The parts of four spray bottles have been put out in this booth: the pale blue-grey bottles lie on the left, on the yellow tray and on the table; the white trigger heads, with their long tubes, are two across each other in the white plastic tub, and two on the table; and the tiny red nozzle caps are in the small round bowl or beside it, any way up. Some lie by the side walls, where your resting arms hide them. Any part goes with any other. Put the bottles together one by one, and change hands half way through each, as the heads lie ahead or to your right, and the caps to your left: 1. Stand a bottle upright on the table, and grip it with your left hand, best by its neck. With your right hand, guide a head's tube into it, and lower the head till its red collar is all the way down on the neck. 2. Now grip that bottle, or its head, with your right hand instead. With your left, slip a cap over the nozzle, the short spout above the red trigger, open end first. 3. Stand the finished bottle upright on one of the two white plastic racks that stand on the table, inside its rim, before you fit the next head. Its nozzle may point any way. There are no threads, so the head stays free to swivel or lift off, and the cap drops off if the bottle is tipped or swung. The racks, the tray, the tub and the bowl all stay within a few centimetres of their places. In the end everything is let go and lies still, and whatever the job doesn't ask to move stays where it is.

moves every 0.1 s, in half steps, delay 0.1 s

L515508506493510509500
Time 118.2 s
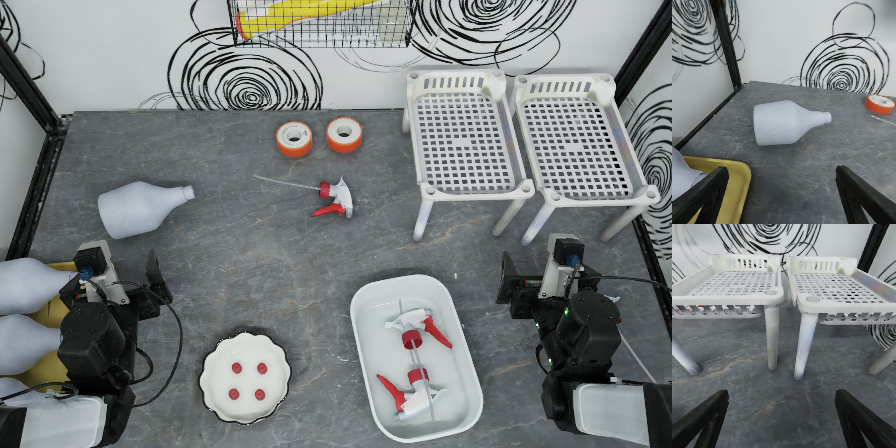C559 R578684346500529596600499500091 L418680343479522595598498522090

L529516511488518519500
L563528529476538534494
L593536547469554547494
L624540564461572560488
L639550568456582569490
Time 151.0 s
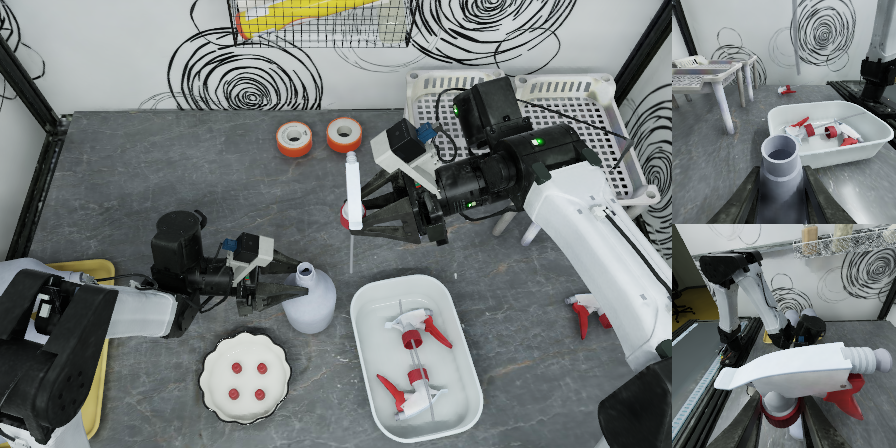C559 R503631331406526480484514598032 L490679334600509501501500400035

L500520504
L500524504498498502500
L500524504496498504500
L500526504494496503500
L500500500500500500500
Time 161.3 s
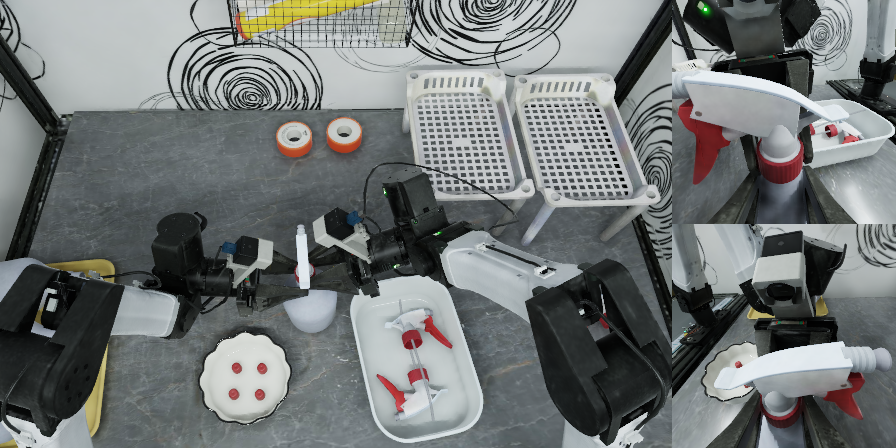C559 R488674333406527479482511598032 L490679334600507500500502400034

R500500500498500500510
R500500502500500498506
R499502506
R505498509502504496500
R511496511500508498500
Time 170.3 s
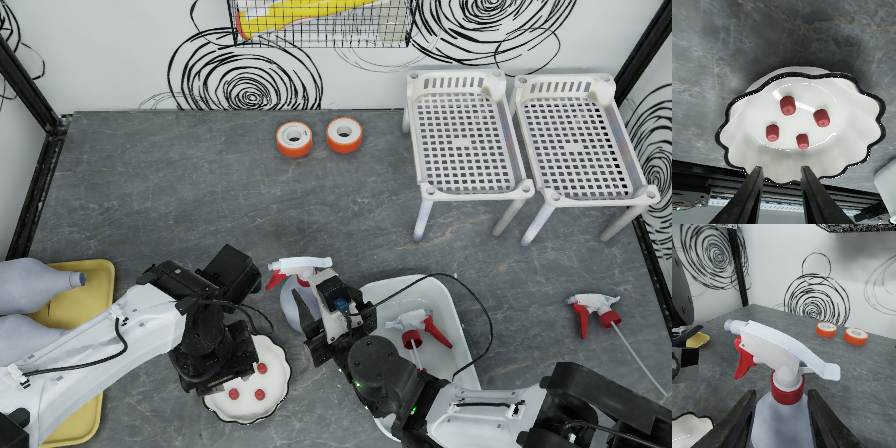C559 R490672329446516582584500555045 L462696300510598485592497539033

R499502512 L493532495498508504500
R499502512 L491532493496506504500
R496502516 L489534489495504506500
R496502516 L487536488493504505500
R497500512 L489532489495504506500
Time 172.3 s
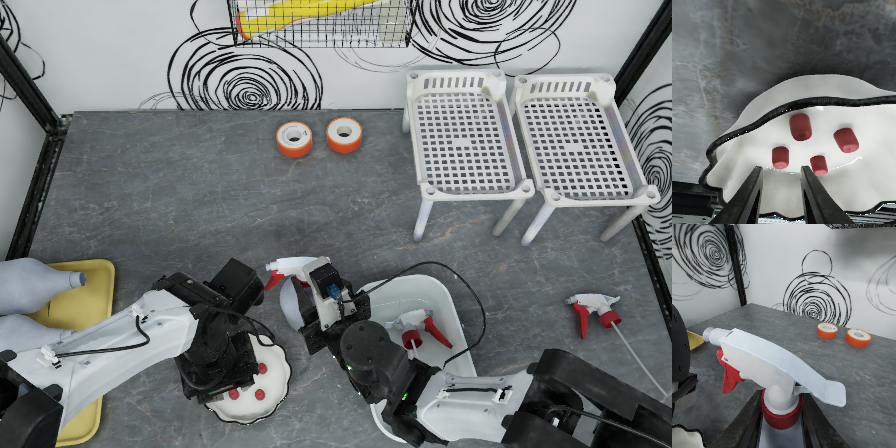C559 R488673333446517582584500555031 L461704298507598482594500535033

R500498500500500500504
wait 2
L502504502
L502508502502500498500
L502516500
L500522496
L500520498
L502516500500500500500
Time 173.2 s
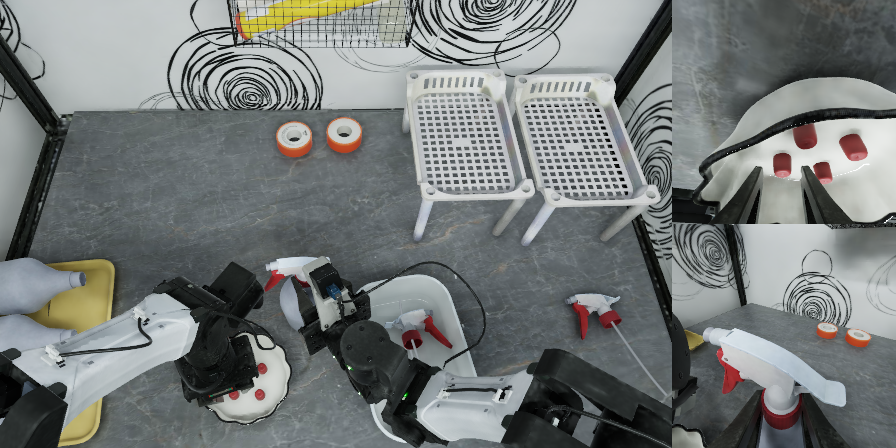C559 R488673333446517582584500555031 L460706297507598482594500535033

L504510502
L504504502
hold
hold
L504502500500500498494
L502502502500500498494
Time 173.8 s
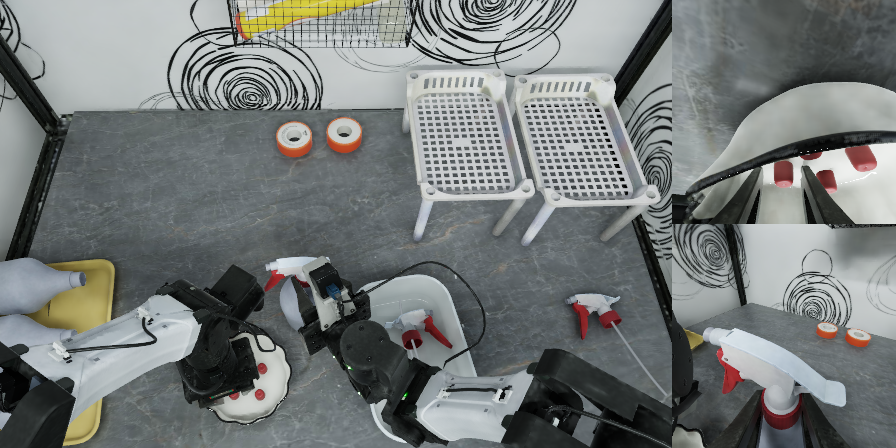C559 R488673333446517582584499555031 L461707298507598482594500535029

L502502500500500500488
L500500498498500500488
L500500498498500500488
L500498498500500500491
L500498498500500500491
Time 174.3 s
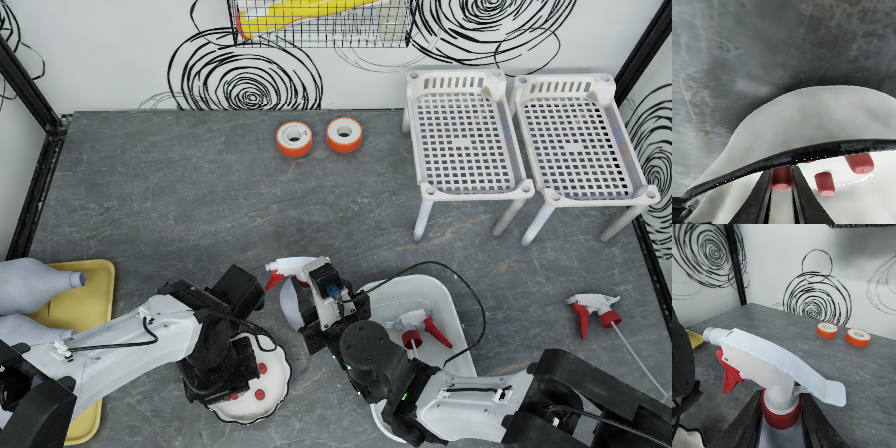C559 R488673333446517582584499555031 L461708298507598482594500535016

L500498498500500500495
L500498498500500500495
L497486492496500502495
L491472487494500503504
L495442491496500502500
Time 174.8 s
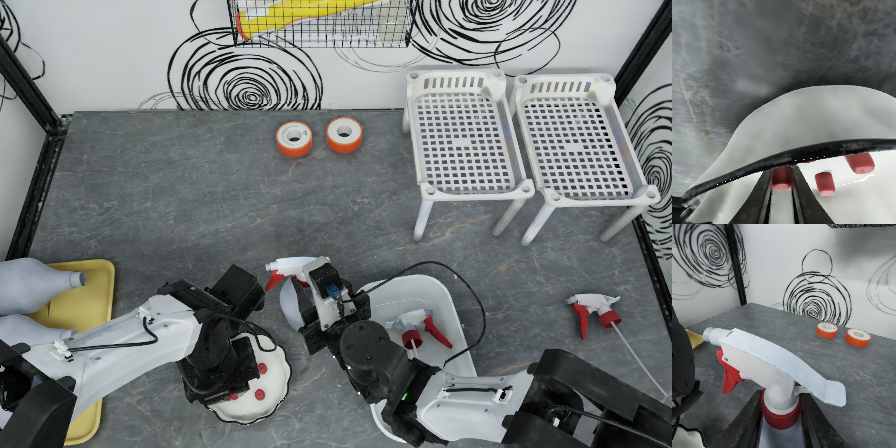C559 R488673333446517582584499555031 L460707297506598481594501535016

L502414502
L507412511504500496500
L503428506504500496500
L497458494
L495476491
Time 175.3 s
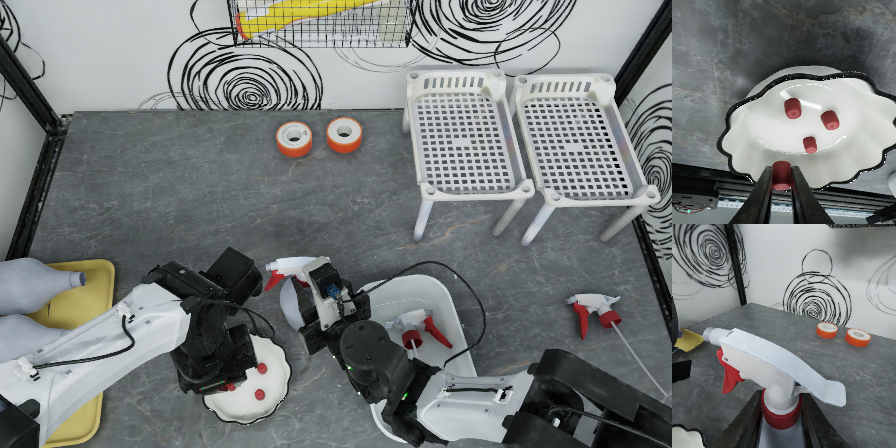C559 R488673333446517582584499555031 L461696298507598482594500535016

L498482496
L502482502
L504482504
L504482504
L504484504
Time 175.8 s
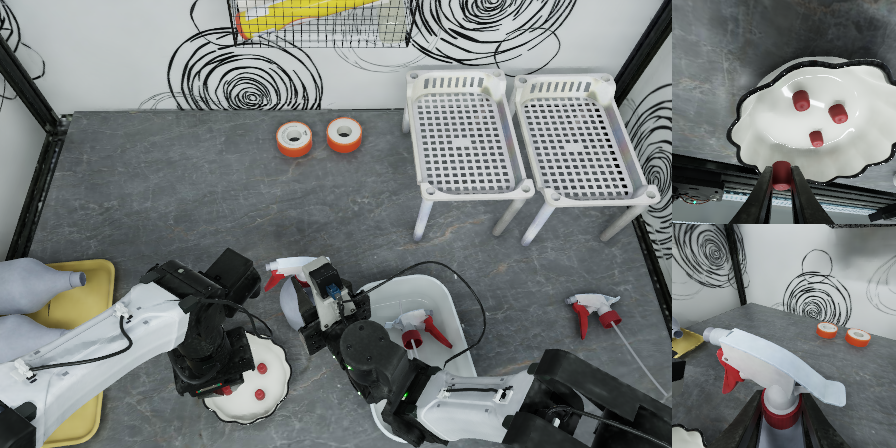C559 R488673333446517582584499555031 L460695298506598481594501535016

L502490502
L500496500
hold
hold
hold
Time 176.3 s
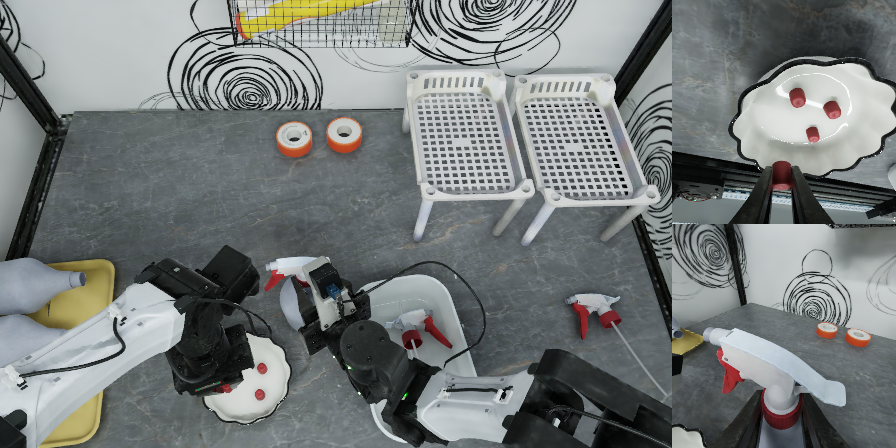C559 R488673333446517582583499555031 L460694298507598482594500535016

R494498497500494502500 L503494508508508499500
R491498493500486500500 L504488517518516498500
R489496491500474500500 L513466528537532494500
R489496489500466500500 L522450541553546492500
R493500487498456500500 L533430550572562488500
R494508479498446498500 L538422555584570485500
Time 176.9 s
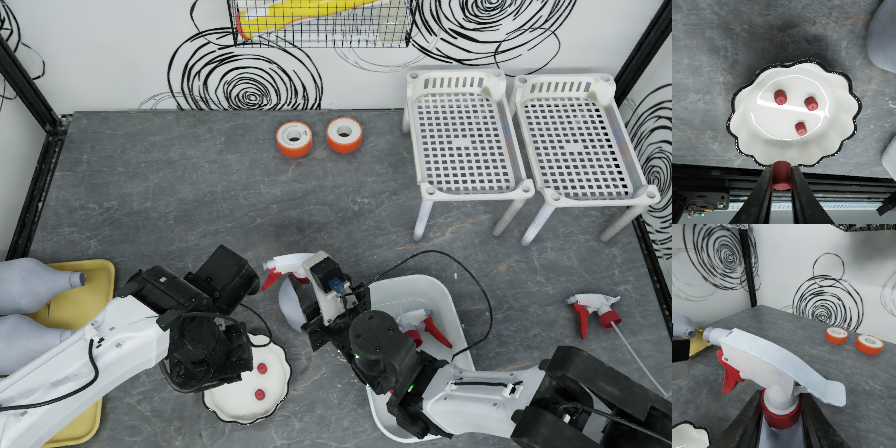C559 R487671334436516575576501565031 L463685301511599502598488516016

R495514477498440498500 L540418557590574486500
R491514473498436498500 L544416559592576486500
R489514471498436498500 L547414564594576486500
R489514471498438498500 L549408564596576487500
R487516476498446498500 L549416564588566488500
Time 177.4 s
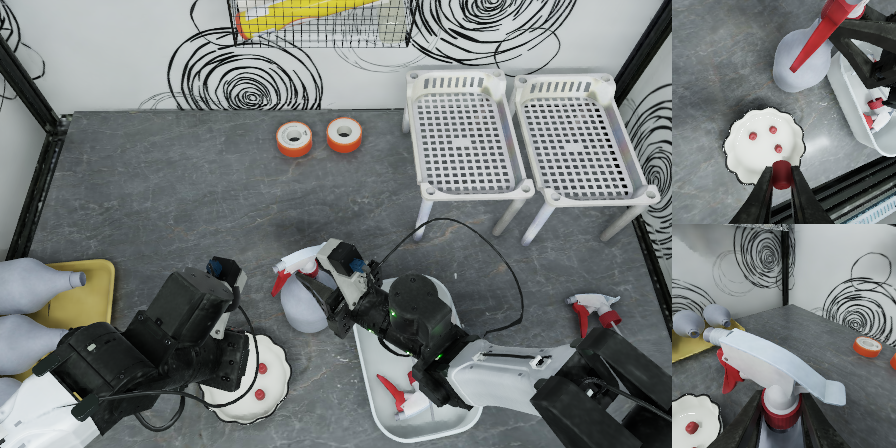C559 R489671334416516551552501585031 L469668308534584543591483462016

R486518482498452498500 L551422566580558487500
R488528485496464496500 L551444564559542491500
R492534485494474495500 L550462560543530491500
R492532485494482495500 L545474547529520493500
R493532489493488495500 L538484539519512494500
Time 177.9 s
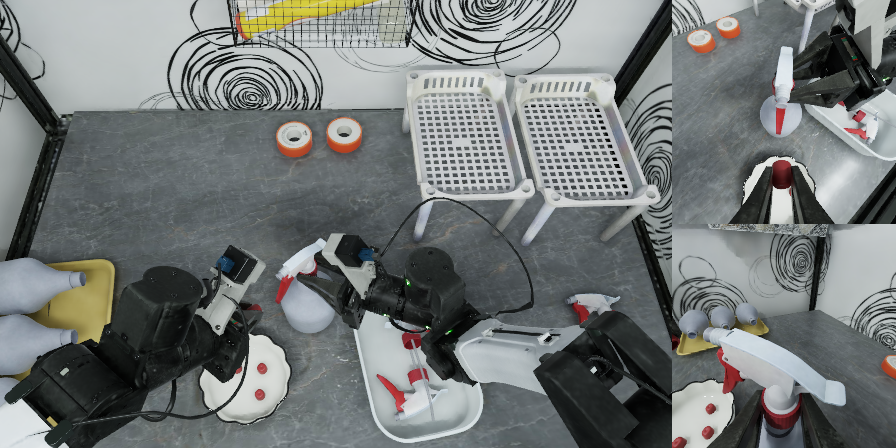C559 R488669333407514534534500594031 L475661316548567556578496438016

R494530495494494495500 L529484527515508494500
R496530498493496495500 L524482523513506491500
R500528500493498495500 L520478520513506491500
R502528498493500495500 L520480518511504491500
R504528500493502495500 L518482518511504491500
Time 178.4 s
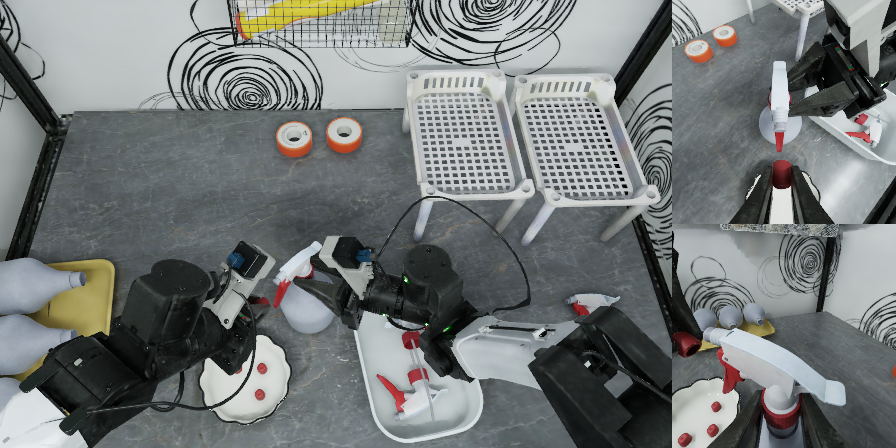C559 R487669332406513530531500595031 L476661317549567556577498436016

R504526500493502495500 L518482518511504491500
R504526500493502493500 L516484516509502491500
R504526498491502493500 L513488513507502493500
R504526500491502493500 L507492509504500496500
R504524500493502493500 L504496504
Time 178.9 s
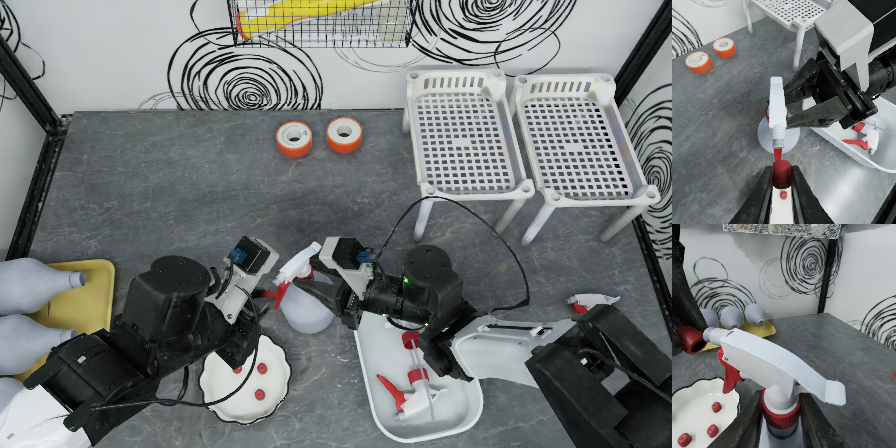C559 R487669332405513530530499595031 L478658319552563558576497435016

R504522500493502495500
R504522498493502495500
R504522500493502495500
R504522500493502495500
R504522500493502495500 L495500493
R504522500493502495500 L489500489498500502500
R504522500493502495500 L480492482496498502500
R504522500493502495500 L473482471
R504522498493502495500 L466482466490492501500
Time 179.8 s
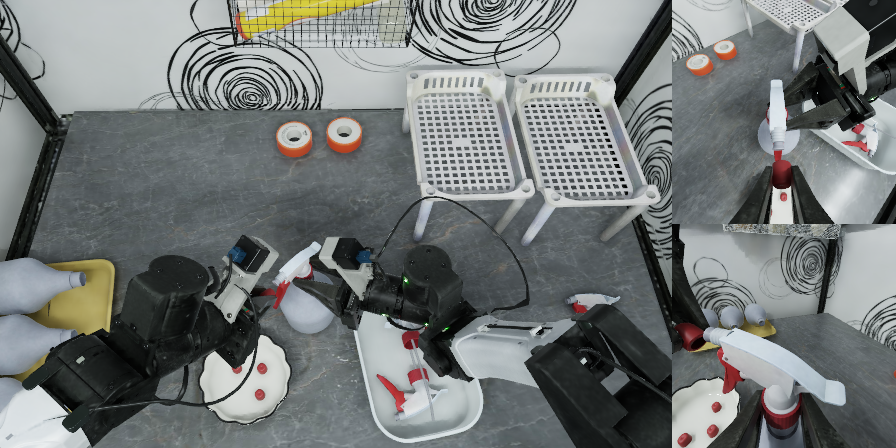C559 R487669332405513530530499595031 L477657318552563558576497435016

R504522498493502495500 L462486463484484502500
R504522500493502495500 L464512464469472505500
R504522500493502495500 L464536462455462507500
R504520500493502495500 L462562460442452512500
R504518500493502495500 L461576457434444515500
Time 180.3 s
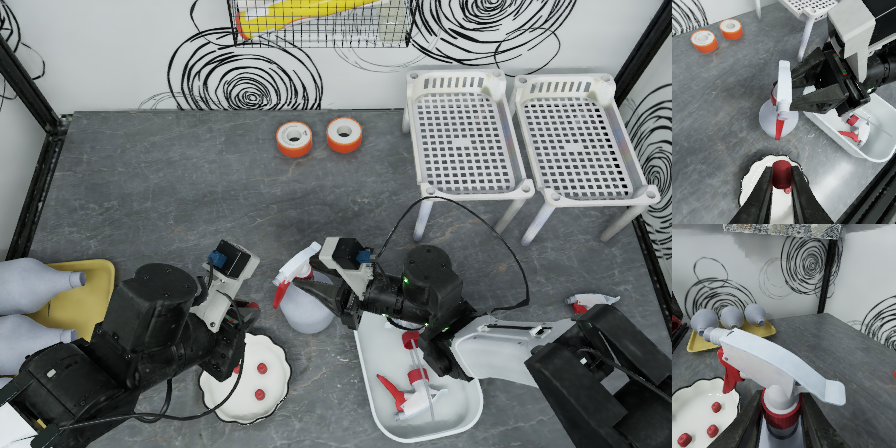C559 R487669332405513530530499595031 L473659313544572553584488447016

R504512498494502495500 L457584455428440516500
R502506498494500495500 L455582453426436518500
R502498496494498497500 L455580451426434518500
R500490496496496498500 L455578449426434518500
R500482496496492498500 L454578444426434518500
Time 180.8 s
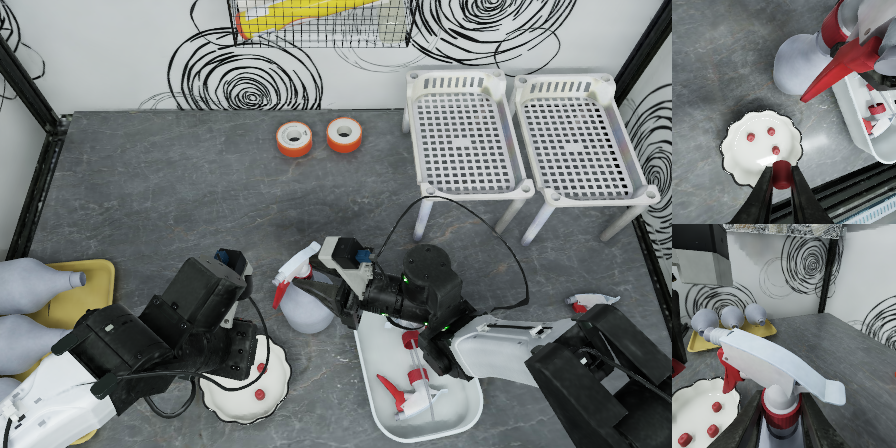C559 R487670332405513529529500596031 L468675307521594527597482486016

R501476494498488500500 L456574445426436518500
R501468494500486500500 L460568447430440516500
R501462494500484502500 L463560450436446515500
R500458496502486502500 L471544456448456512500
R500452496506486505500 L476532463458466511500
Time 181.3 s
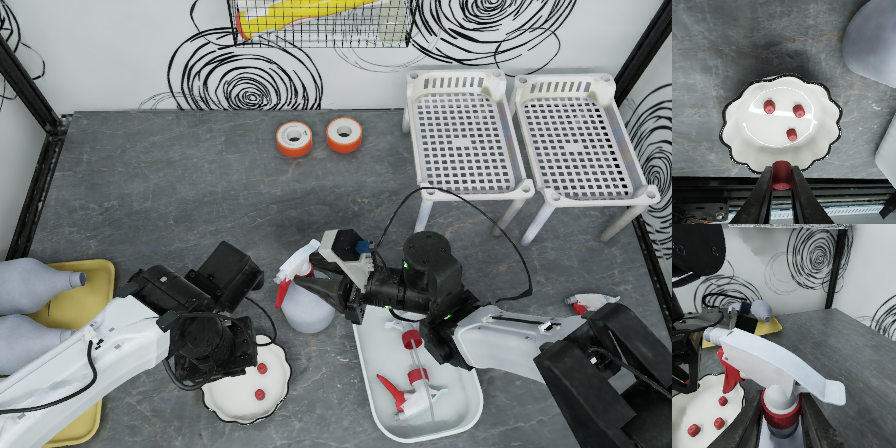C559 R487669333404517523524504597031 L463690302510599495597492525016

R499450494509488505500 L485526470473478507500
R499448494511490507500 L489524475481486506500
R497448494511494507500 L489534477485492504500
R496448496513494510500 L485550474487494507500
R496448496513496510500 L483560472485494508500
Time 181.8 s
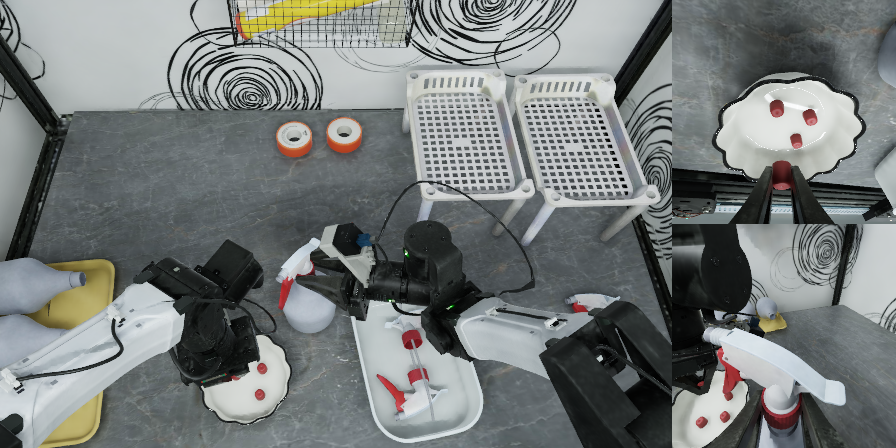C559 R487670333404519519520506598031 L463695302510599488594494533016

R496446498513496510500 L483560474487496507500
R496446498513496510500 L486552478489496507500
R496448498513496510500 L484544478489496505500
R494450499515496510500 L486534478489496507500
R496456502513498510500 L485526476489496507500
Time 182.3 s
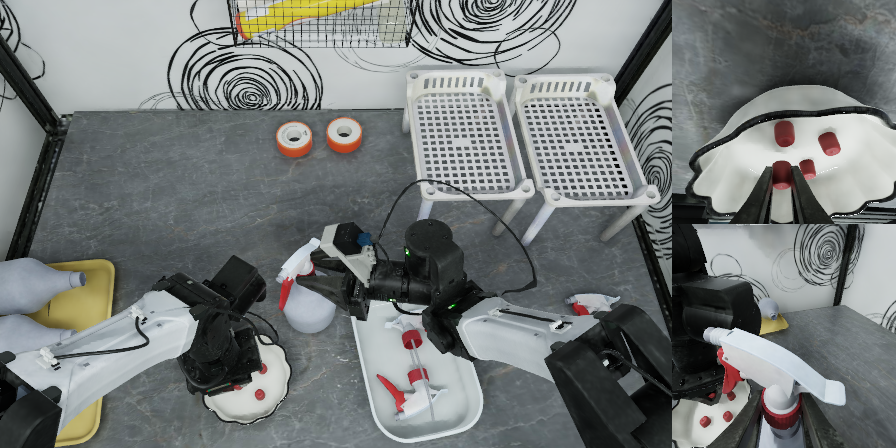C559 R487667332403518518519505598031 L463705301509599487594495533016

R496470502511500507500 L483520474489496507500
R498482500507500505500 L483516472489496507500
R498492500 L481512472487496507500
L483508472487496509500
L481508472487496509500
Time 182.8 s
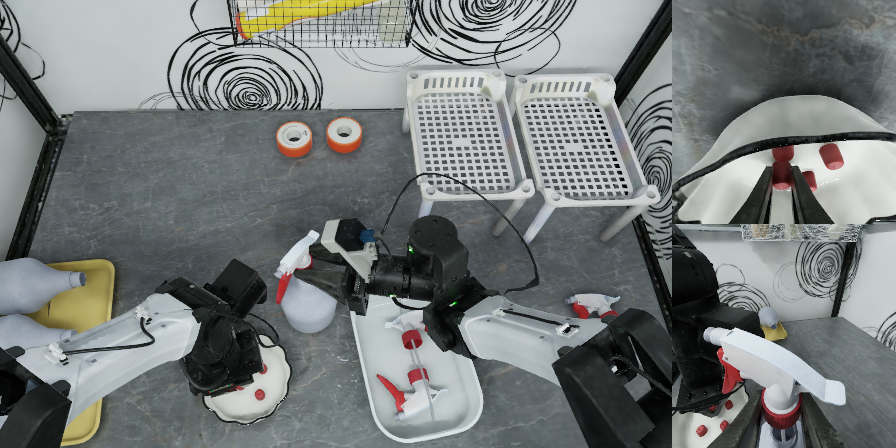C559 R487663333403514518518501598031 L463706301510599488594494533016

L481508472487496509500
L481508472487496509500
L481506472487498509500
L485504476489498507500
R502504500 L490500485493500505500
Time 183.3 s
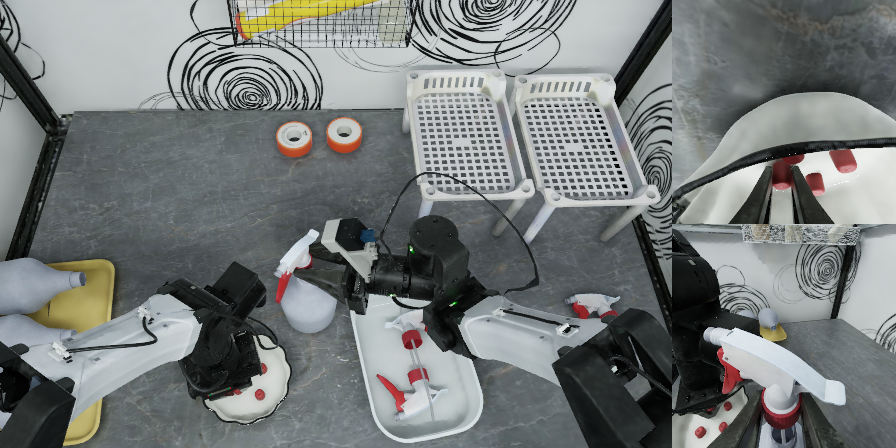C559 R487663333403513518518500598031 L461707299508598484594498534016

L493500491
L496500496
hold
hold
hold
